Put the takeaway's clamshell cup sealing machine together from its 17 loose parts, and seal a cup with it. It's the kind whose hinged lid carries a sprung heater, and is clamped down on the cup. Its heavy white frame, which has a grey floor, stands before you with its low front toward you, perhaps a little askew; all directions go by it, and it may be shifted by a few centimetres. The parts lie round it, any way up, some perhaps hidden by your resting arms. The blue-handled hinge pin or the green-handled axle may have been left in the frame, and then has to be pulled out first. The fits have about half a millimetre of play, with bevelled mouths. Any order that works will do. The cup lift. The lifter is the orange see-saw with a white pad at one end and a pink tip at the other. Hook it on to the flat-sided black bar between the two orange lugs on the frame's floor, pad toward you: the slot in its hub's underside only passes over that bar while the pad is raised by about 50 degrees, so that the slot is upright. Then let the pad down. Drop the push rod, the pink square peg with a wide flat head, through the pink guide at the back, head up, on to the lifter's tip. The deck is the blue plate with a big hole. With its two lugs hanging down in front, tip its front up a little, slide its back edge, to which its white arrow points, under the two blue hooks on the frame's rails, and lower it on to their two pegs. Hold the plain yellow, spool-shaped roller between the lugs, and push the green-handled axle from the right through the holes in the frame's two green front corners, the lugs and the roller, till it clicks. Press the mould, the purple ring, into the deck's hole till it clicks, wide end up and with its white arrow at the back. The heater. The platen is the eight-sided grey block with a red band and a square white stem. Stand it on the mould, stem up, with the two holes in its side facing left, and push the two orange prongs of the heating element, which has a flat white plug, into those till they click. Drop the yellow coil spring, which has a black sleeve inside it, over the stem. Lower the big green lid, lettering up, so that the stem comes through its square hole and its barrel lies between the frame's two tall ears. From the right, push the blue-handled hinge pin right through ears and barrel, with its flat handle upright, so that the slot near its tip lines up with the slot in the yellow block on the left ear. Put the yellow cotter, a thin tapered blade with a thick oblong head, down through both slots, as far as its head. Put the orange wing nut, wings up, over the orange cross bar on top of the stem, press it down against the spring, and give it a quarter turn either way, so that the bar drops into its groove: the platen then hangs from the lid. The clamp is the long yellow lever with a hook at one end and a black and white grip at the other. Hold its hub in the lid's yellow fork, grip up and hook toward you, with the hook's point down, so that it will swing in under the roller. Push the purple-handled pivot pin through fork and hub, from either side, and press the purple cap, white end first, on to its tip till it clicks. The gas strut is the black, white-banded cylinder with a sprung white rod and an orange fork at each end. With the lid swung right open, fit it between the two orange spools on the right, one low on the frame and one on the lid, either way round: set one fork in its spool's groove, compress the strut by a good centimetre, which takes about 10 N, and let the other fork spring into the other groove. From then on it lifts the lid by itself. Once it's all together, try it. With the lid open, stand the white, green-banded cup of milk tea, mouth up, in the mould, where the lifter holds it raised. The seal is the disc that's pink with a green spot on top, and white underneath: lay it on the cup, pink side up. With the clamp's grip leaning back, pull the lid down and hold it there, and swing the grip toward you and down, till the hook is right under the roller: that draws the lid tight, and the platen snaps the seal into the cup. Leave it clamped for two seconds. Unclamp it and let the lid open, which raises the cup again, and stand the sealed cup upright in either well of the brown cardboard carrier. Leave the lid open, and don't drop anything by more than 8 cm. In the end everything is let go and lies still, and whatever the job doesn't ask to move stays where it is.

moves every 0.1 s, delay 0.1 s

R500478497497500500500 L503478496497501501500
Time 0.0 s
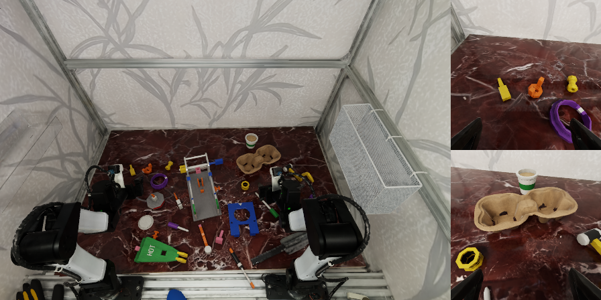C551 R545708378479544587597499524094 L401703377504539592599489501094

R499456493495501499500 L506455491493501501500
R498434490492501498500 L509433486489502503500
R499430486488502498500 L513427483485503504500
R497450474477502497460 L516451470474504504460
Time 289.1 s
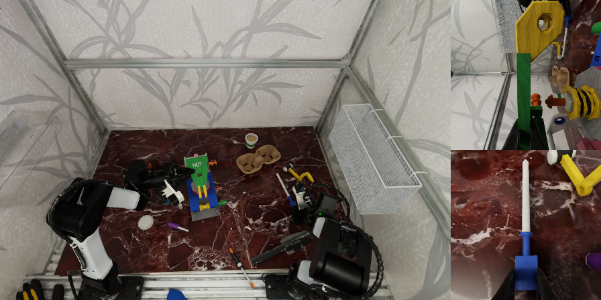C551 R570718355482572567596498527023 L470677368597499524501600501010

R493482500512488493490
R488486502515485491490
R484487505518482490490
R484485510521481489490
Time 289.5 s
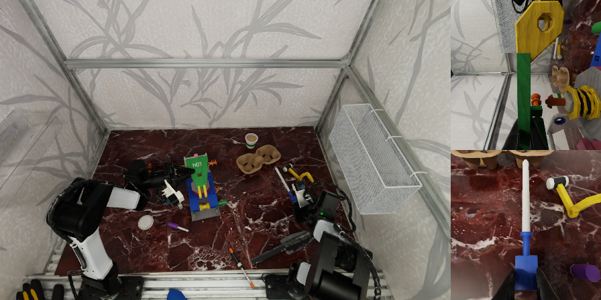C551 R569712357481567572594490533023 L470677368597499524501600501010

R484481517524481488490
R482480520525480487490
R479481521525480487490
R479480522526480486490
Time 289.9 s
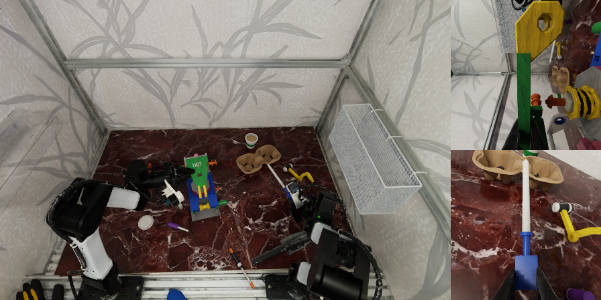C551 R565709361475555580585473545023 L470677368597499524501600501010

R479478524527480486490
R479477524528480486490
R478475525528481486490
R478473526529481486490
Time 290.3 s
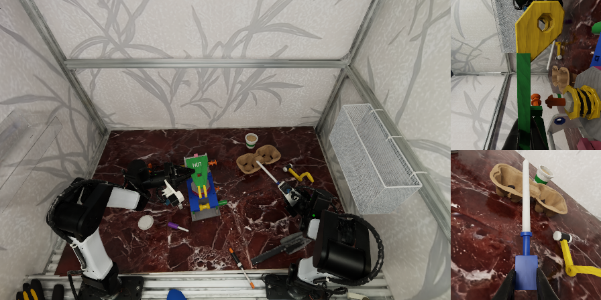C551 R560708367467544583574458552023 L470677368597499524501600501010

R478470529530481485490
R479468531531481485490
R479468531531481485490
R478470529530481485490
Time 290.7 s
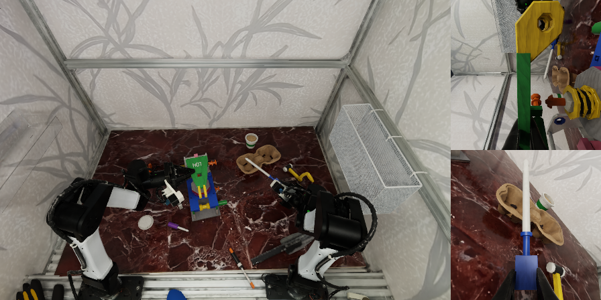C551 R553705376455530584557437553023 L470677368597499524501600501010

R477473527530482486490
R476475525529482486490
R476478524528482486490
R477478523527482486490
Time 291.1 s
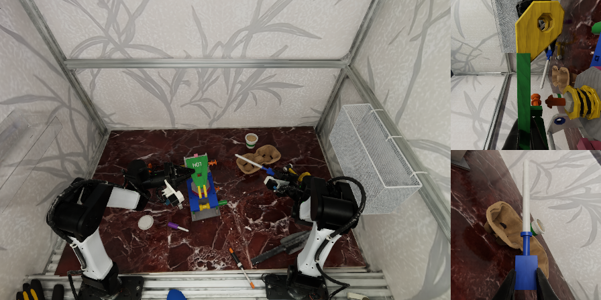C551 R546700386443516581540420545023 L470677368597499524501600501010

R477480522527482486490
R477484520526482486490
R477488517525482486490
R477490515524482486490
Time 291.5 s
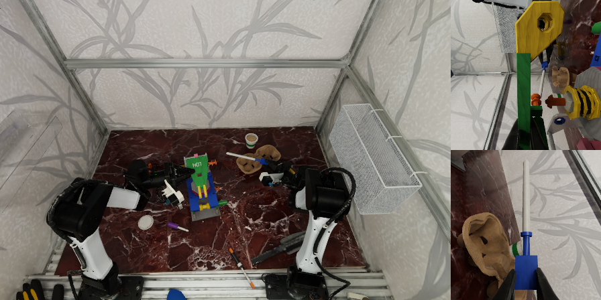C551 R540695396431505572524407529023 L470677368597499524501600501010

R477492512523482487490
R478495509523482487490
R484499502517487490490
R485501496513490492490
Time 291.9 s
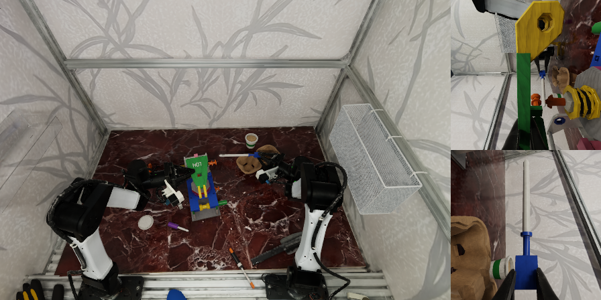C551 R533693402420500560509401511023 L470677368597499524501600501010

R485501492510493494490
R485500494509494495490
R487501495506496497490
R490501496505498498490
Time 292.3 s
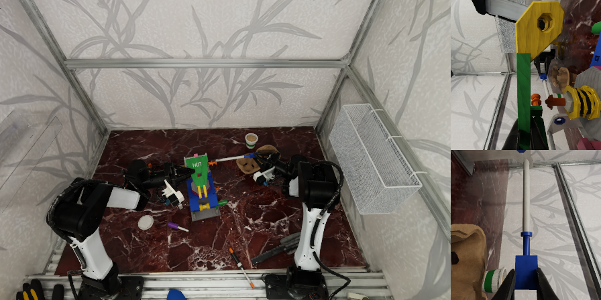C551 R528693401416499554503400504023 L470677368597499524501600501010

R491501496503499499490
R491502496
R492503497
R494503497
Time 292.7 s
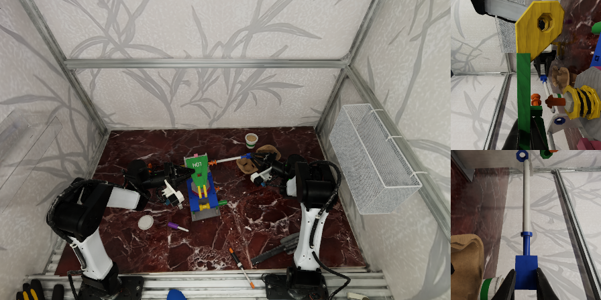C551 R525692400415499552503400502023 L470677368597499524501600501010

R498503498
R501503498
R502503498
R502503498
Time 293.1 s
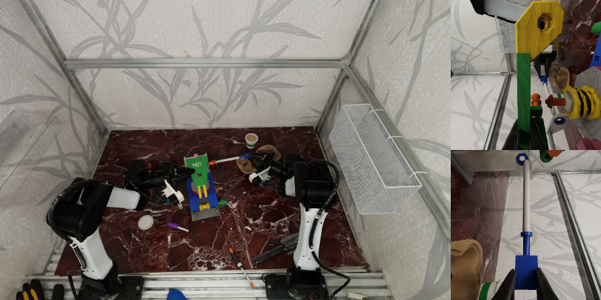C551 R523692400414498551503400502023 L470677368597499524501600501010

R502503498
R502503498
R501502499
hold
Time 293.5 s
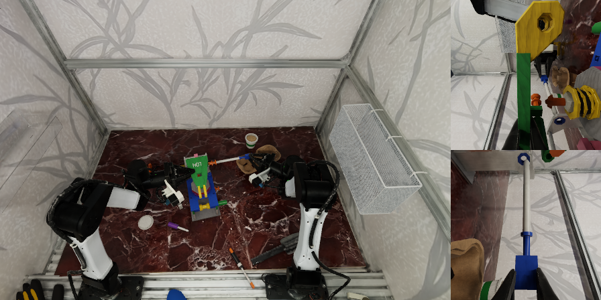C551 R524693399415499552502400501023 L470677368597499524501600501010

hold
hold
hold
R499502500500500499490
R498501500501501498490
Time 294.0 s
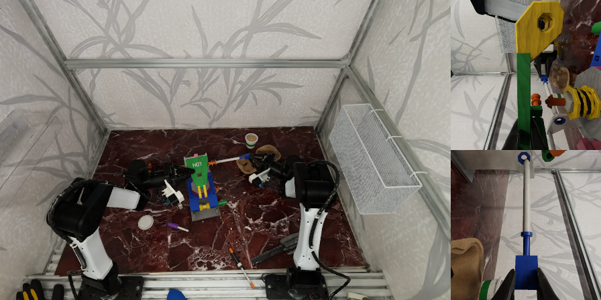C551 R524693399415498553502400500024 L470677368597499524501600501010

R498501500
R498501500
hold
hold
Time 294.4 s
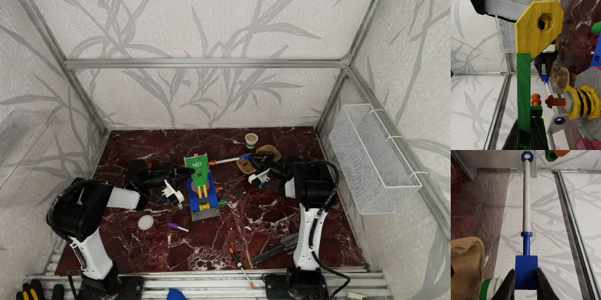C551 R524693399416499553500400498024 L470677368597499524501600501010

hold
hold
R500498500
R500497500
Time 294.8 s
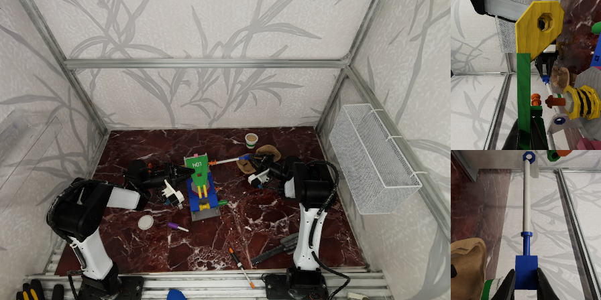C551 R523694399415500553500400500024 L470677368597499524501600501010

R500496500
R500496500
R500496501
R500495501
R500495501
R499495501
R500496501
R500497501
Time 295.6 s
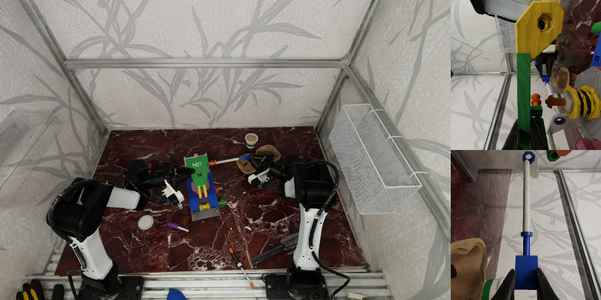C551 R523694399415500553500400500024 L470677368597499524501600501010

hold
hold
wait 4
R499498500
hold
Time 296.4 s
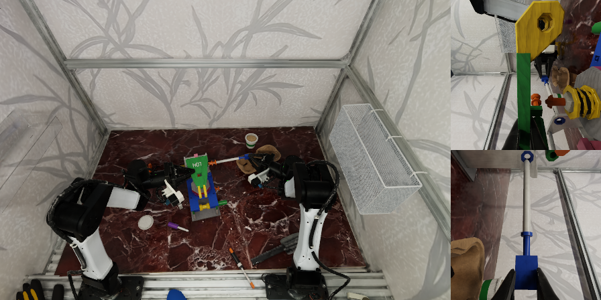C551 R523693399415499553500400499024 L470677368597499524501600501010

hold
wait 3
L499503500
L499506500
L499506500
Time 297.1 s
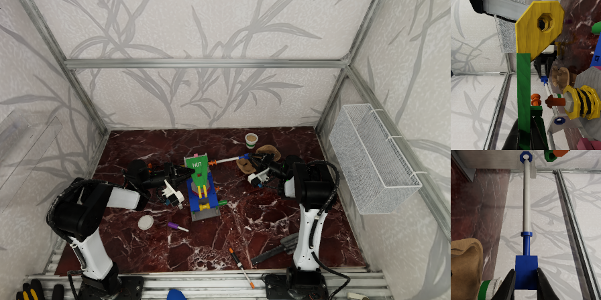C551 R523693399415499553500400499024 L470677368597499524501600501010

L499508500500499500491
L498508500
L498506499
L498506498
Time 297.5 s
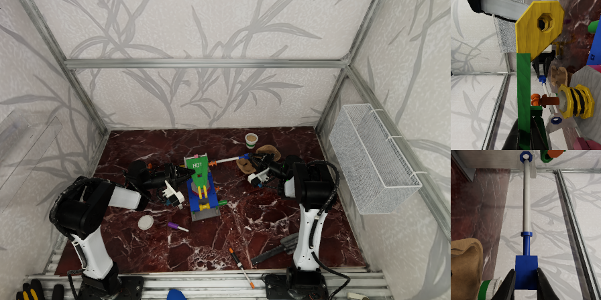C551 R523693399415499553500400499024 L470678369597499524501600500010

L498504498
L499504498
L499504498
L499504498
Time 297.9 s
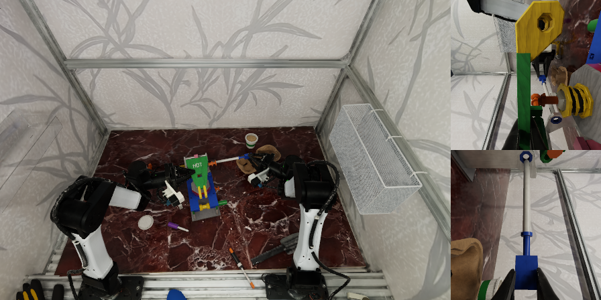C551 R523693399415499553500400499024 L470679369597498524501600501010

L499504497
L499503498
L499502499
hold
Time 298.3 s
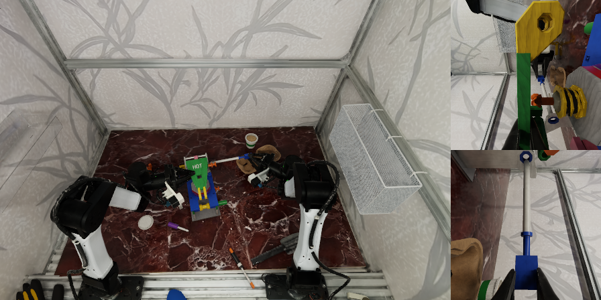C551 R523693399415499553500400499024 L470679368597499525501600500010

hold
hold
hold
L500500501
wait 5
L500502501
L500504501
L500506501501499500491
L500505501
L500506500
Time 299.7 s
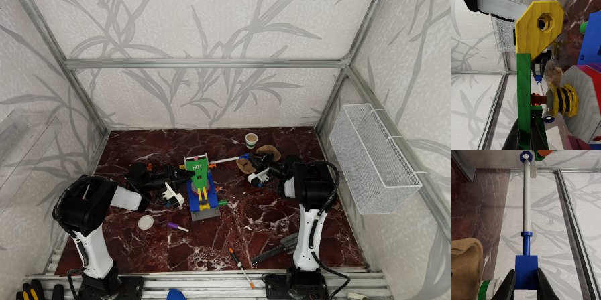C551 R523693399415499553500400499024 L470681368597499525501600499010

L500507500
L500506499
L500507499
L500507499
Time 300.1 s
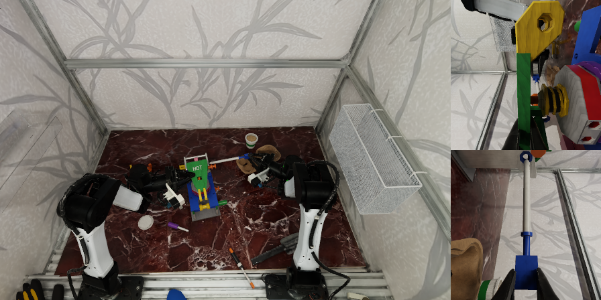C551 R523693399415499553500400499024 L470684369597499525501600500010

L501506499
L501507499
L500506498
L500506498
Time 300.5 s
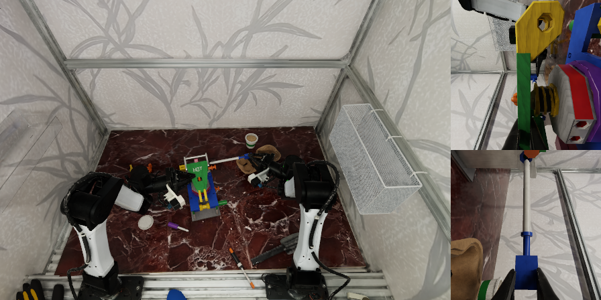C551 R523693399415499553500400499024 L470686369597499525501600500010

L501504498
L501503498
L501502498
L501502498
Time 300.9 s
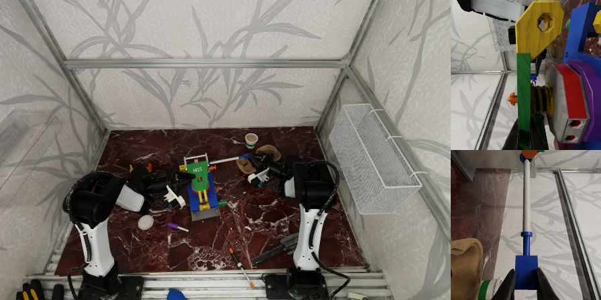C551 R523693399415499553500400499024 L470687369597498525501600501010

L501502498
L501502498
L501502498
L500502499
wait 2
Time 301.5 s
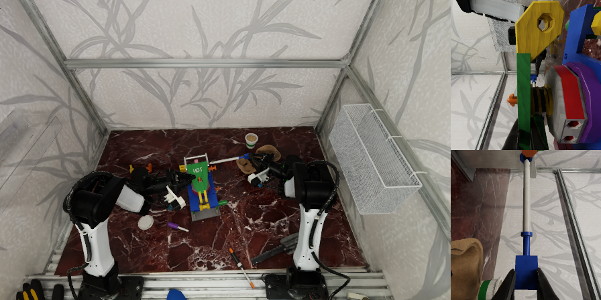C551 R523693399415499553500400499024 L470687368597498525501600502010

hold
L500501500
L501500499
hold
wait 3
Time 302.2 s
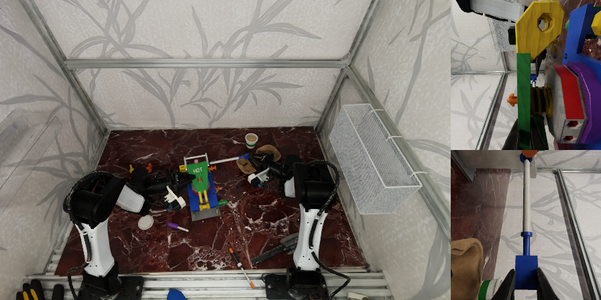C551 R523693399415499553500400499024 L470687368597498526501600502010

L500501499
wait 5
R500501500499499500490
R501502500
hold
hold
hold
hold
R499500500
R496500499
R494500498
R491500497
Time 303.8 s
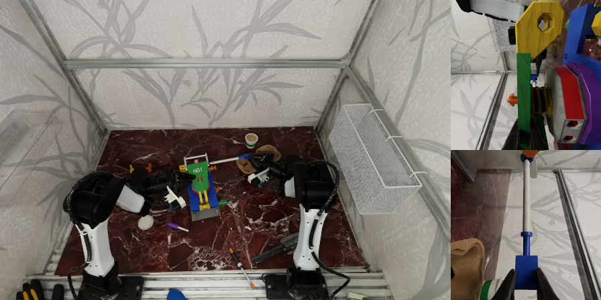C551 R523693399415500553500400500024 L470687368597498526501600502010

R490500496
R490500496500499500490
R492499497
R490499496501498500490
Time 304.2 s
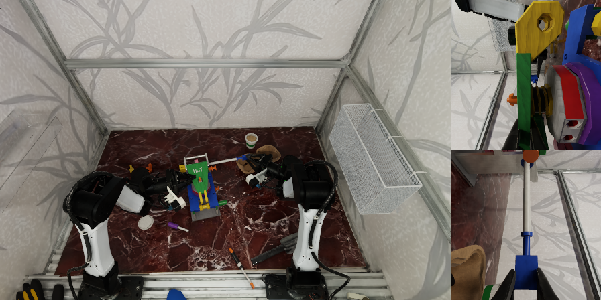C551 R521693399415500553501400501024 L470687368597498526501600502010

R488499495
R487499494
R487499494502498500490
R484499493503498499490
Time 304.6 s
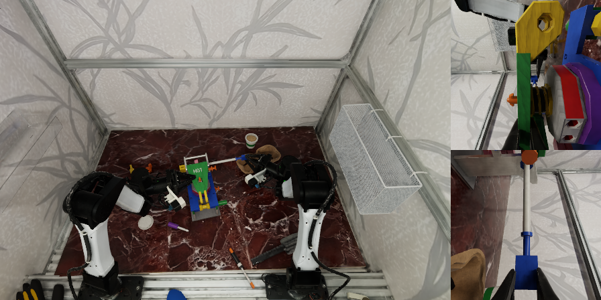C551 R520694398415500553501400502024 L470687368597499526501600501010

R483498493503497499490
R481498493503497499490
R500500500500500500490
hold
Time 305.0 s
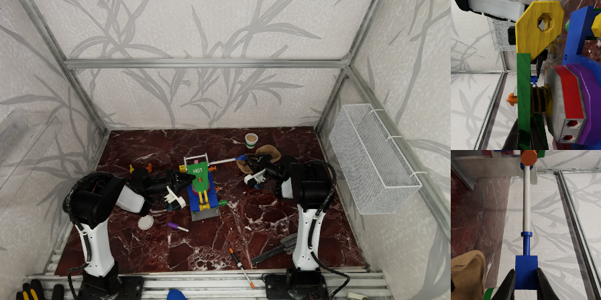C551 R519694398415500553501400502024 L470687368597499526501600501010

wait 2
L501497501
L501494502
L501492502
L500500500
L500500500500500500491
hold
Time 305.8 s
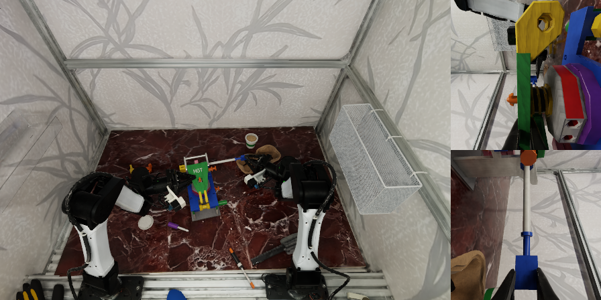C551 R519694398415500553501400502024 L470687368597499526501600500010

hold
R496500498
R494500497500498500490
R492500496
R490500495500497500490
R488501493500496500490
R487501492500495500490
R484501492500495500490
R481501491500496500490
R480500491500496500490
R478500490500496500490
R484500491500497500490
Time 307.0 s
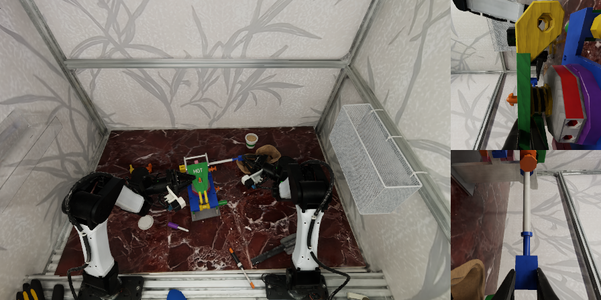C551 R516694398415500552502400503024 L470687368597499526501600500010

R488500491500497500490
R487500491501497500490
R484499491501497499490
R483499491501497499490
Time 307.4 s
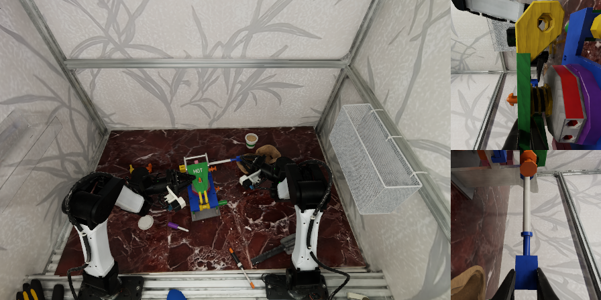C551 R514694397415500552502400504024 L470687368597499526501600500010

R481499491501496499490 L500499501501500500514
R478499491501496499490 L500498501501500500514
R476499490501496499490 L500497501501500500512
R475500490501496500490 L500497501
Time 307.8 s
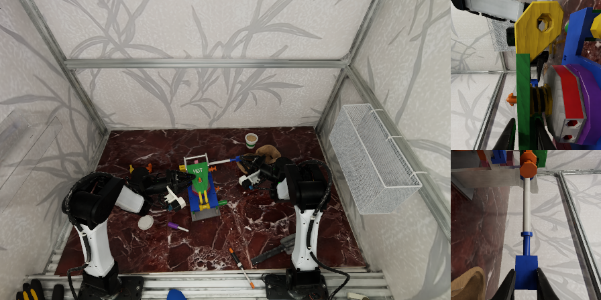C551 R513694397415500552502400504024 L470687368597499526501600500022

R480500491501497500490 L500495502502500499500
R486500491 L500495502
R488500492 L497495501
R489500492 L494495500
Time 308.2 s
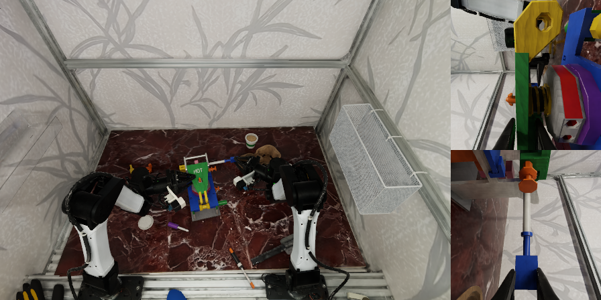C551 R508694396414500552502400504024 L470687368597500526500600500022

R488500492 L492495500
R489500492 L491495498
R490500492 L494494497503501499500
R491500492 L493493496503501499500
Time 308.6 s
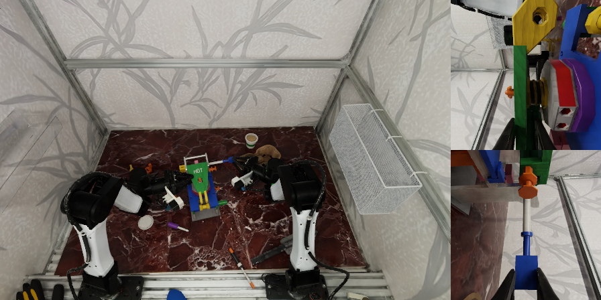C551 R506694395414500552502400504024 L468688368596500527500600499022

R490500492 L493492496503501499500
R489500492 L491491497504501499500
R488500492 L490491496503501499500
R489500492 L493491497503502499500
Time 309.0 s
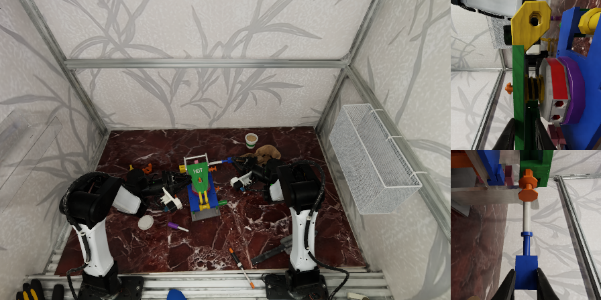C551 R505694395414500552502400503024 L465688368596500528500600499022

R488500492 L496491497503502499500
R487500492 L499489498503502499500
R487500492 L500489498503502499500
R487500492 L500489498503501499500
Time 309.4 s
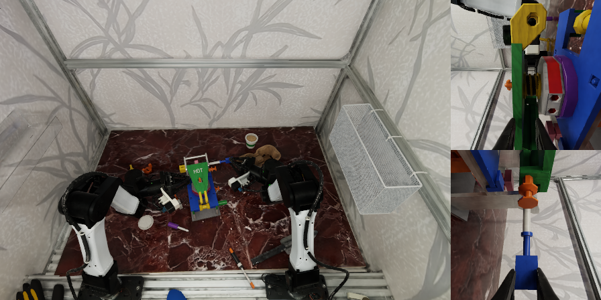C551 R503694394414500552502400503024 L464689367596500527500600499022

R487500492 L500489499503501499500
R488500492 L500489499503501499500
R487500492 L500491499503501499500
R487500492 L500494500
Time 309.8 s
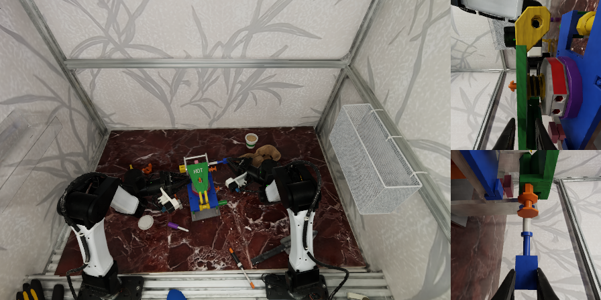C551 R500694394414500551502400503024 L464688367596499527501600500022

R488500492 L500497501
R486500492 L500498501
R483500491 L500498501
R482500491 L500498501
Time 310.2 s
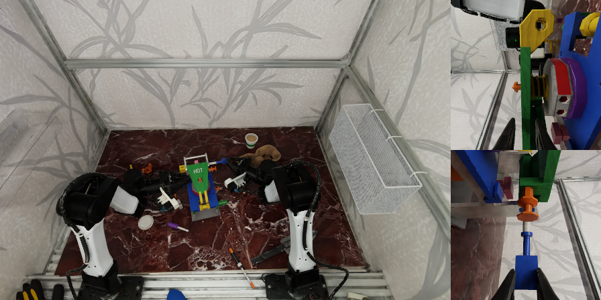C551 R499694394414499552502400503024 L464686367597499526501600501022

R480500491 L500499501
R500500500500500500490 L500500500
R500500500
hold
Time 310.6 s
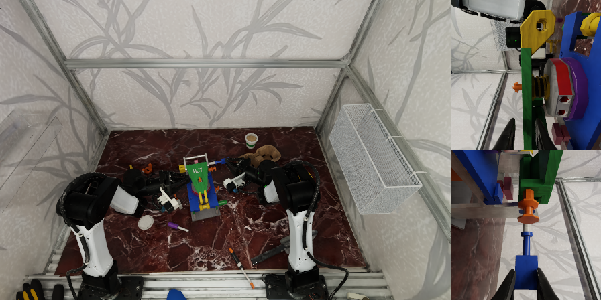C551 R499693393415499552502400502024 L464686367597498526501600502022

hold
hold
R500499499501500499490
R501499499502500498490
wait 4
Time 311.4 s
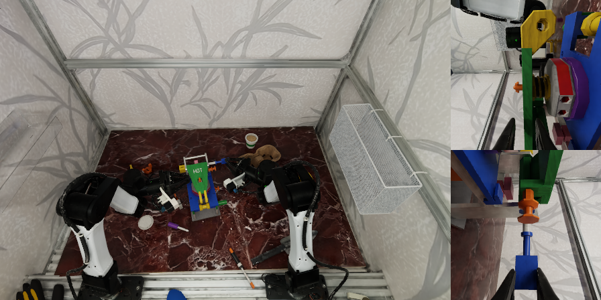C551 R499693393415499552502400501024 L464686367597498526501600502022

hold
hold
hold
hold
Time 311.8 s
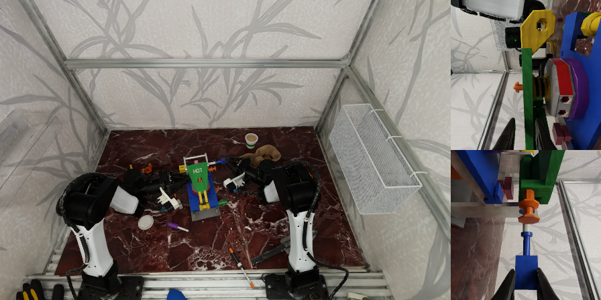C551 R499693393415500552500400500024 L464686367597498526501600502022

hold
R498500498
R495500496500499500490
R494500495500498500490
R491500494500497500490
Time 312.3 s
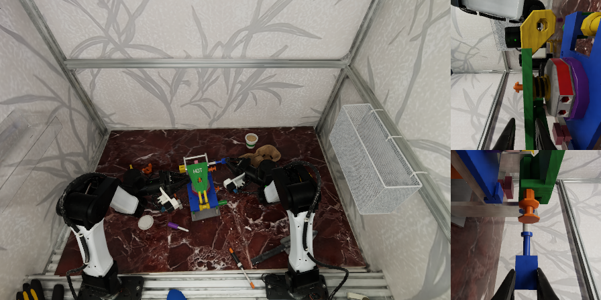C551 R499693393415500553500400500024 L464686367597498526501600502022

R489500493500496500490
R487500492500495500490
R485500490500495500490
R483500489500494501490
R482500488500494501490
R479500488500494501490
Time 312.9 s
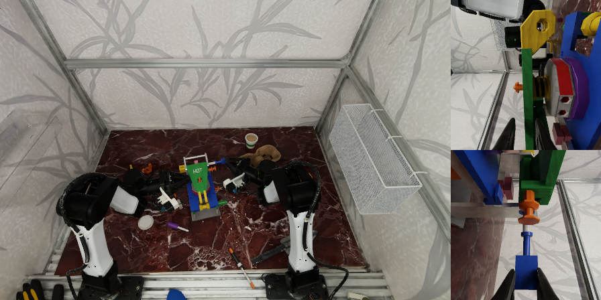C551 R499693393415500553500400500024 L464686367597498526501600502022

R477500488500494500490
R475500488500494500490
R500500500500500500490
hold
hold
R498500499
R500500500
R501500500
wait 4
R498500498501499500490
R495500496501498500490
R494500496
R492500495501497500490
R490500493501496500490
R489500492501496500490
R486500491501495500490
R484500489501494500490
R483500489501493500490
R480500487501493500490
R478500486501493500490
R477500486501492500490
R474500485501493500490
R471500485501493500490
R470500485501493500490
R500500500500500500490
R500500500
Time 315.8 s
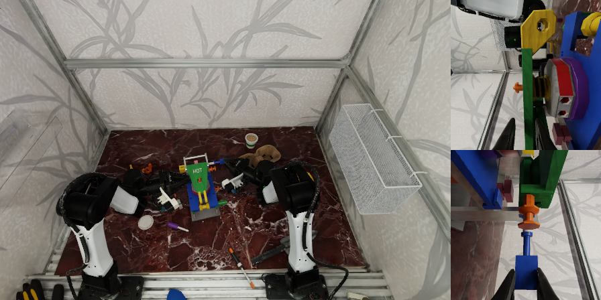C551 R497693393415500553500400500024 L464686367597498526501600502022

R503500500
hold
R502500499
R504500500501500500490
R504500500
R504500500
R503500499
R504500500
R503500500
R503500499
R503500499
R502500499
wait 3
R499500498501498500490
R497500496
R495500495501497500490
R493500493501496500490
R491500491501495500490
R489500491501495500490
R488500489501494500490
R487500488501493500490
R486500488501493500490
R483500486501492500490
R481500485501491500490
R480500484501491500490
R477500484501492500490
R474500483501492500490
R473500483501492500490
R471500482501492500490
R468500481501491500490
